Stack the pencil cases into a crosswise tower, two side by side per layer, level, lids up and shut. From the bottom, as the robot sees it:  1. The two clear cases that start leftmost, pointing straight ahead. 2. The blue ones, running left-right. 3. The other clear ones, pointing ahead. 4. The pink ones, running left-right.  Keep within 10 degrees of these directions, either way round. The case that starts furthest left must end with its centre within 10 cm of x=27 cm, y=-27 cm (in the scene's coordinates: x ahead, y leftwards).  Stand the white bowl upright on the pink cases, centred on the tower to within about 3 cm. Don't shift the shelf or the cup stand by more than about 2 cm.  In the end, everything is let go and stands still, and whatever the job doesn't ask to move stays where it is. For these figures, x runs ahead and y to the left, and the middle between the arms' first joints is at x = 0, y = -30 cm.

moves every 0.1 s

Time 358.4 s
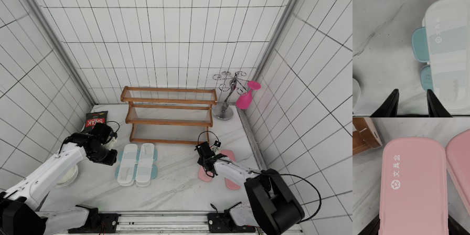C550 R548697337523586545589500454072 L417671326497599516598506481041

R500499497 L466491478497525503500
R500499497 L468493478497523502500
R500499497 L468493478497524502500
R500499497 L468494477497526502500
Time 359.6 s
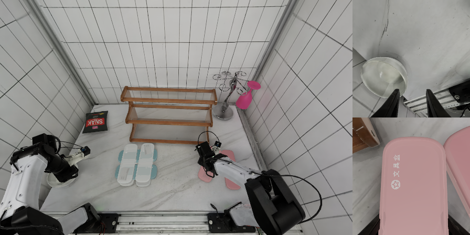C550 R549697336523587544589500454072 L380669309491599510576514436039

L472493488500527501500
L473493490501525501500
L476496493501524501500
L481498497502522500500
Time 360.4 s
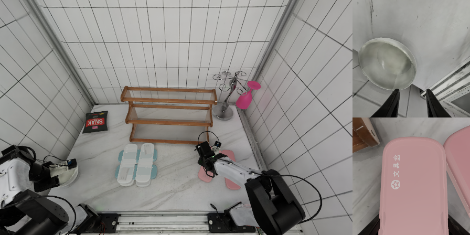C550 R549697336524587544589499454072 L365671301491599508554512416039

L499501507505507499500
L501504506504505499500
L503507504504503498500
L504509503503503497500
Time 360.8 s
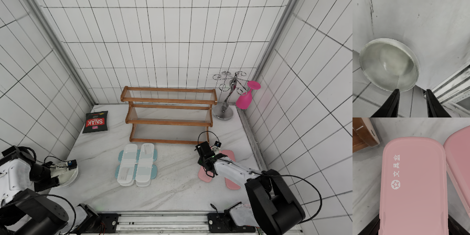C550 R549697336524587544589499454072 L364672302490599510551514415039

L504508503503502497500
L503504504503502498500
L504502504503502498500
L504500503503502497500
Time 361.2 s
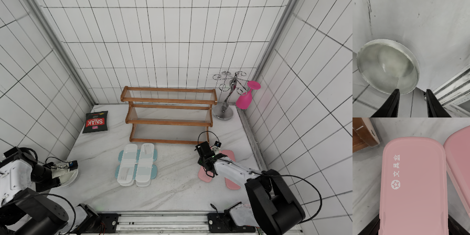C550 R549697336524587544589499454072 L364674302489599510550514415039

L505500503503502497500
L505500502503502497500
L505500502503502497500
L505500502503502497500
L505499502503502497500
L505499502503502497500
L505499502503502497500
L505499502503502497500
L505499502503502497500
L505499502502501497500
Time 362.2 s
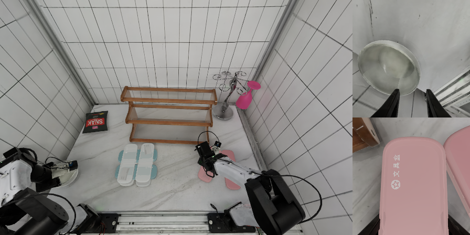C550 R549697336523587544589499454072 L364674303490599512550515415039

L504499501
L503499500
L503499499
L503499499
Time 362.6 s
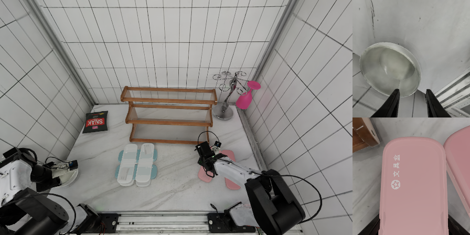C550 R549697336523587544589499454072 L364674303491599513550516415039

L502499499
L502499499
L502499499
L502500499
L502499499
L502499499
L502499499
R499489500 L502506498
R500479500 L502514497
R500465501 L501521496
R501456502 L498524498
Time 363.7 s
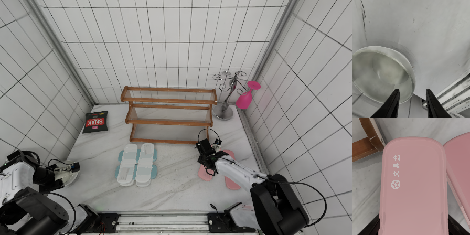C550 R548690337522587544589500454072 L366679301494599511550513414039

R503468499 L495516501
R500482495498498498490 L494514504502501502500
R497494492497495497490 L494514504502501502500
R487493494498488498490 L496516503
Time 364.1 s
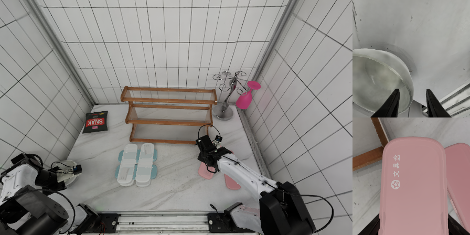C550 R546684336521588543590499457072 L366684301494599512550513414039

R477488498500483499490 L496515503
R469484501501478500490 L496511504
R463483502502475500490 L495508504
R461485502502474500490 L496506503
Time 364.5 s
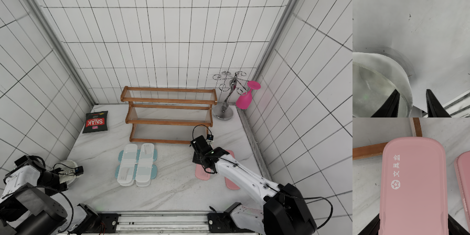C550 R536680335511588546598499479072 L366687302493599512550514414039

R460486502502473500490 L497504502
R459486503502473500490 L498502502501500501460
R458486504502473500490 L499502501501500501460
R457488505502472500490 L499502501500500501484
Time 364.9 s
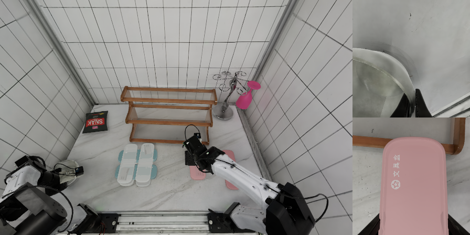C550 R523676334497588548600500507072 L365688302493599512549514414008

R456490505502472500490 L498501501500499501492
R455490505502472500490 L498489501500499501492
R452489507502471501490 L498479501500499501492
R454489508503473501490 L498464501
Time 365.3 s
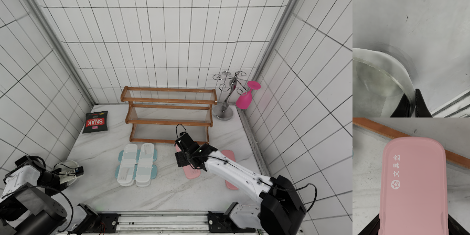C550 R510674334485589543594499534072 L366686301495599511549512414008

R458491508503476502490 L495451504502499503492
R463492507503479502490 L494448505503499504492
R460491507503477502490 L499459509502499503492
R454490508503475502490 L506472513
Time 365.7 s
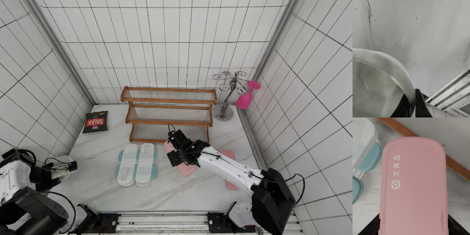C550 R499672335475589539584499555072 L365674303494599512549514414008

R452491508502474502490 L513482524
R454493507502474502490 L515486534
R464496504501479502490 L510488534502497503492
R467498503501479501490 L507490537503495504492
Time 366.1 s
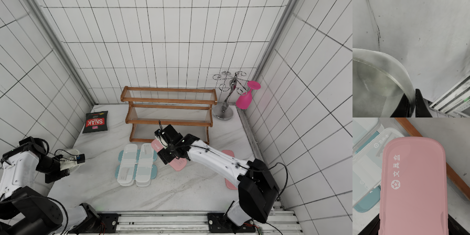C550 R486670337466588533569500573072 L372672311497599510545510411008

R466498503501479501490 L507492540503494505492
R466498503501480501490 L505493542503494505492
R461498504501478501490 L502498537504494505492
R457498503500475501490 L497502530505493505492
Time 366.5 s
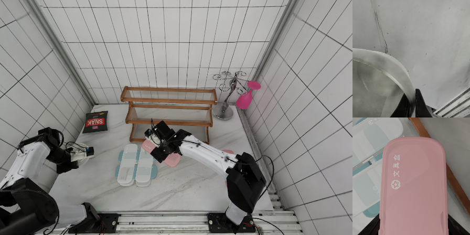C550 R475668338460588526553500585072 L378674320498600508546508411008

R466499503500480501490 L493500522506494506492
R466500501500479501490 L491497517506495506492
R464501500499477500490 L492496513505496505492
R468501502499481501490 L493496510504497505492
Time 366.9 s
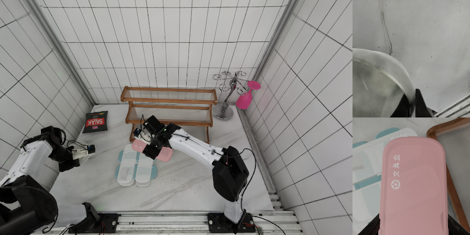C550 R463667340455587518535499594072 L377675322496600509549510413008

R465503501499479500490 L493496509504498505492
R468506499498479499490 L493496509503498505492
R469504500499481500490 L494496509503498504492
R473509498498482500490 L494496509503498504492
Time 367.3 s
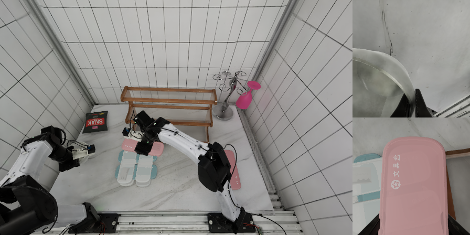C550 R453666342452587510517499599072 L377675322496600509549510413008

R479512496497484499490 L494496509504499504492
R479511498498485500490 L494496509504499504492
R483512498498487499490 L494496509504499504492
R490515496497491499490 L494495509504499504492
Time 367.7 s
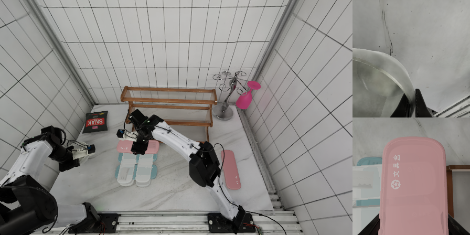C550 R447668343452587503504499600072 L377675322496600509549510414008

R495516496497494500490 L494496508503499504492
R498517496497497500490 L494496508503499504492
R498518497498498500490 L494495508504499504492
R497517499 L494496508504499504492
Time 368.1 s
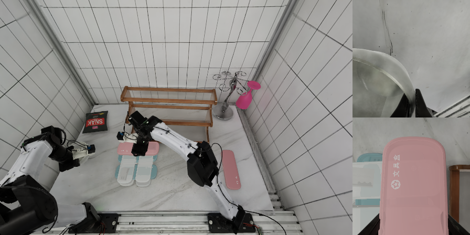C550 R447671341454589500502501600072 L377675322496600509549510414008

R495515500 L494496508503499504492
R494511501500498503490 L494496508503499504492
R494506502500498503490 L494496508503499504492
R494503502500499503490 L494495508503499504492
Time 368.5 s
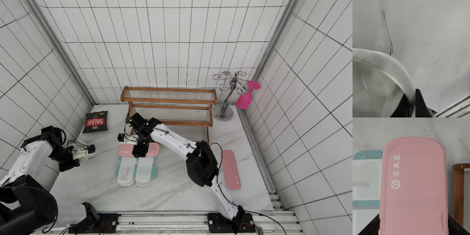C550 R447674341454589500501501600072 L377675322496599509549510414008

R495503501500499503490 L494495508503499504492
R495503501500499503490 L495495508504499504492
R495503501 L495495508504499504492
R496503501 L495496508503499503492
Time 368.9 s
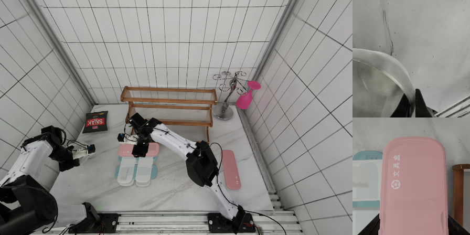C550 R447674341454589500501501600072 L377675323495599509549511414008

R496503500 L495496507503499503492
R496503500 L496496507503499503492
R496503500 L496496507503499503492
R496503500 L496496507503499503492
R496503500 L495496507503499503492
R496503500 L496496507503499503492
R496503500 L496496506503499503492
R496502500 L496496505502499503492
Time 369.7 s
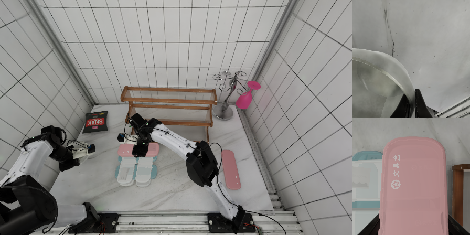C550 R447674342454589500501500600072 L377675323494599510549511414008

R496502500 L496496505502499502492
R496503500 L496496505502499502492
R496502500 L497496505502499502492
R497502500 L497496505502499502492
R496502500 L497496505502499502492
R496503500 L497496505502499502492
R496503500 L497496505502499502492
R497502500 L497496505502499502492
R496502500 L496496505502499502492
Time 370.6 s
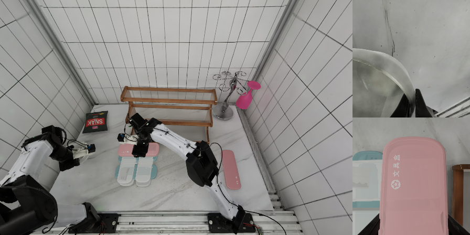C550 R447674342454589500501500600072 L377675323494599510550511414008

R495504500 L496496505502500502492
R493506500 L496496505503500502492
R491510500 L496496505502500502492
R489515500 L497496505502500502492
R490520501 L497496504
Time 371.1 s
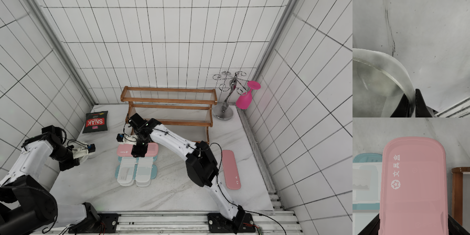C550 R445674341452588501501499600072 L377675323494599510550512414008

R493525501 L497496504
R496527501 L497496504
R496525502 L497496504
R495521503 L497496504
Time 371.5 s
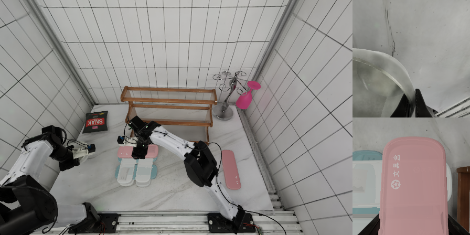C550 R445678341453588500500500600072 L376675323494599510550512414008

R495519503 L497496504
R496518502 L497496504
R496518501 L498496504
R496516501498500501517 L498497503
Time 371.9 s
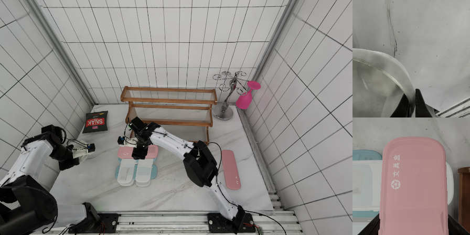C550 R445680341452588501500499600072 L376674324493599511550513414008

R496514501498500501517 L499498502
R497514501498500501515
R497514500
R498514500
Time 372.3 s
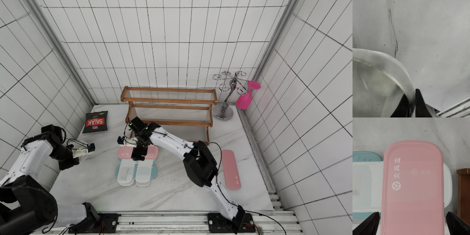C550 R444680342452587501500499600087 L376674324493599511550513414008

R498514500
R499504499
R499494500
R499479500
R498468500
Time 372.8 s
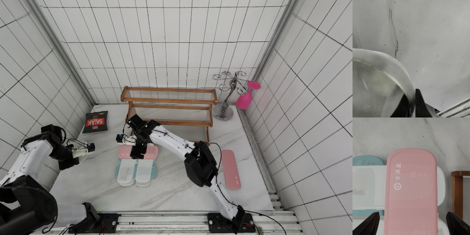C550 R443673342450587502500497600087 L376674324492599511550514414008

R507478498496502499500
R518496495495505497500
R535510492493510495500
R544502493495515496500
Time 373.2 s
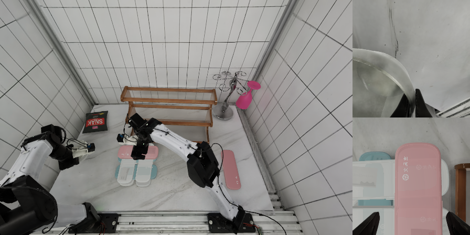C550 R449673338456590498504504600087 L376674324492599511550514414008

R535486501500515501500
R532477510503517505505
R534482511503518504505
R540492508501519502500
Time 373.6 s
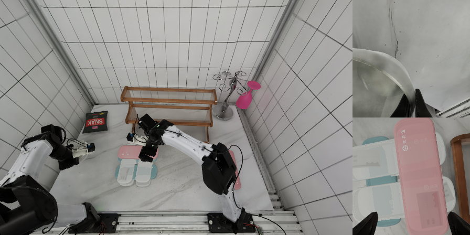C550 R462669336456590504518504598092 L376674324492599511550514414008

R543496507501520501500
R543496507502521501500
R543496507502521501500
R542496508502521502500
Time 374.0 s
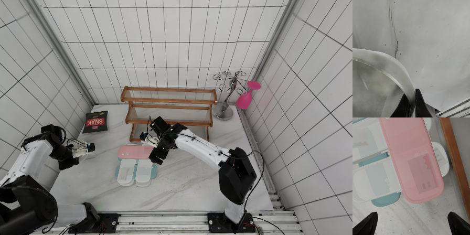C550 R476669335459591511535505593092 L376674324492599511550514414008

R543498508502521502500
R543500507502520501500
R544500506502520501500
R544500506502520500500
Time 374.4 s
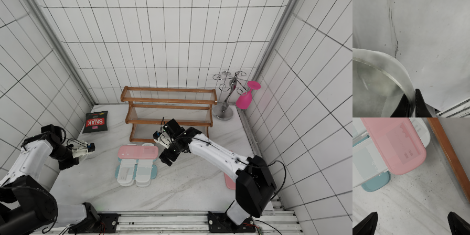C550 R490669334463591517552505585092 L376674324492599511550514414008

R545501505501520500500
R545502505501520500500
R546504503501521500500
R546505502501520499500
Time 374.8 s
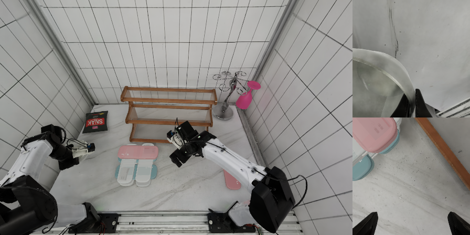C550 R504670333468592523567505574092 L376674324492599511550514414008

R546504502501520499500
R547505502501520499500
R547506501500520499500
R548508499499519498500
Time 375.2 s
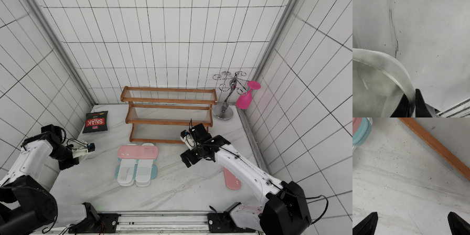C550 R519670333473592529580504560092 L376674324492599511550514414008

R548508498499519498500
R548509496498519498500
R549509495498519498500
R549509495498519498500
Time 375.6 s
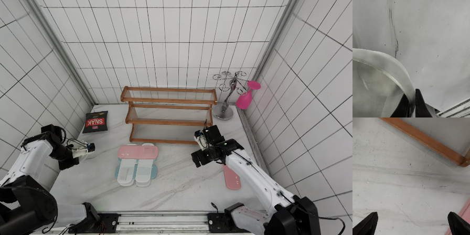C550 R533671332480592533590504544092 L376674324492599511550514414008

R548510494498518497500
R548511493498518497500
R548511493498517497500
R548511493498517498500
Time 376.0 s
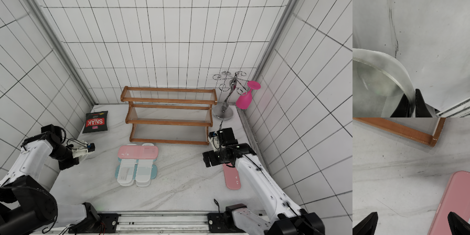C550 R548673331488593534597504525092 L376674324492599511550514414008

R547511493498516497500
R546512493497516497500
R545512493497515497500
R532510494498510498500
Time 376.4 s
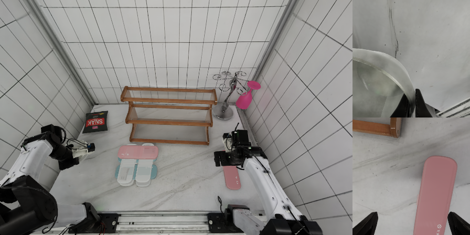C550 R562675330496594534600502507092 L376674324492599511550514414008

R527513494498508498500
R524514494498507498500
R525515495499508498500
R524513498500508498500
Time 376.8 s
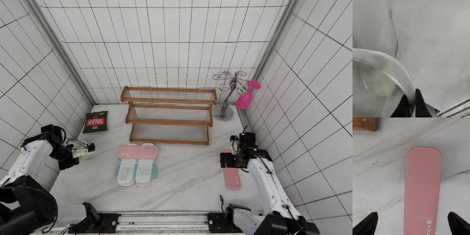C550 R569677328499595532600501498092 L376674324492599511550514414008

R519512500500506498500
R513513501500503498500
R508515501
R506516501
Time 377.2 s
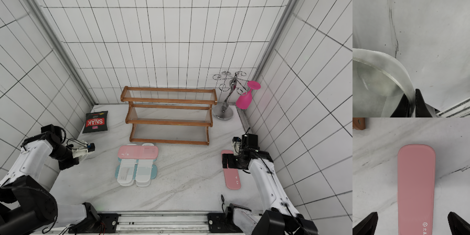C550 R572680327501595532600501495092 L376674324492599512550514414008

R506515501
R506514502
R506514501
R506512501
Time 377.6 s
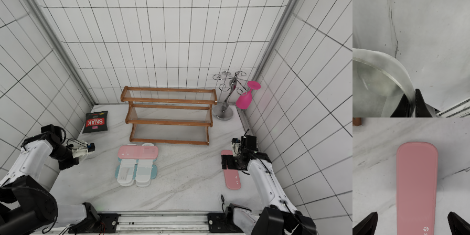C550 R572683327501595532600501495092 L376674324492599512550514414008

R506509501
R506507501
R505506501
R505507500
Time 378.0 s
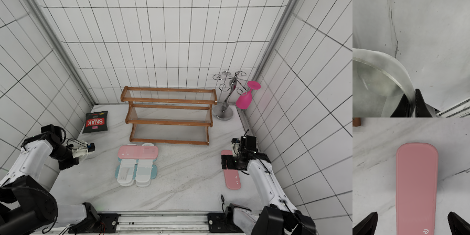C550 R572683328501594533600501496092 L376674324492599512550514414008

R505507499
R505507499
R505507499
R505507499
R505507499
R505507499
R504506499
R503503500
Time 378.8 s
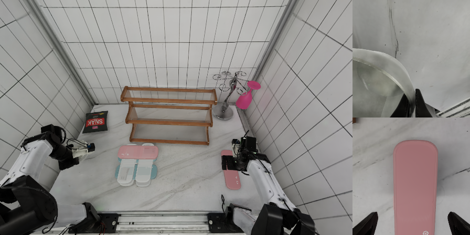C550 R573685328501595532600501495092 L376674324492599512550514414008

R502501501
hold
hold
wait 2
R501508500
